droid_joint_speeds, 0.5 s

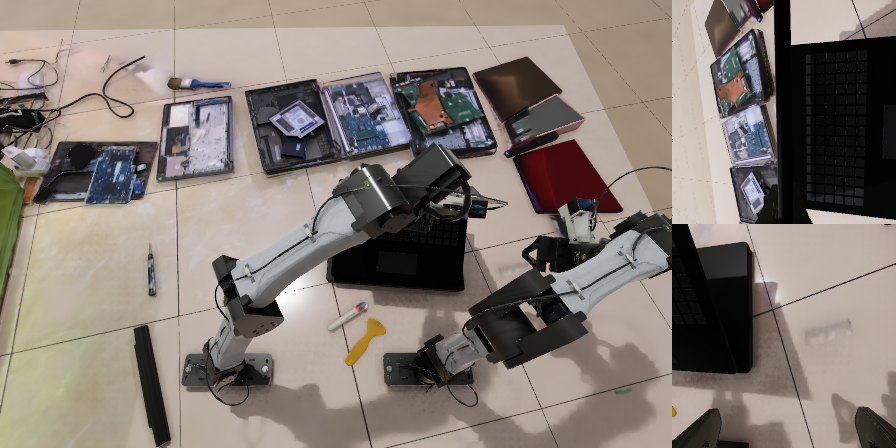R joints -64 93 89 -83 -26 -56, 198 -459 207, 42 16 -89, -7 -97 -21, 85. L joints -64 117 140 -74 -20 47, 271 -183 336, 58 -38 -72, -76 8 -65, 7. Camera -90 -26 904, 47 0 -88, 0 -100 -1

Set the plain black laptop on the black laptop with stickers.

[0.00, 0.00, 0.00, 0.00, 0.00, 0.00, 0.08, -0.02, -0.22, -0.53, 0.30, -0.01, -0.03, 1.00]
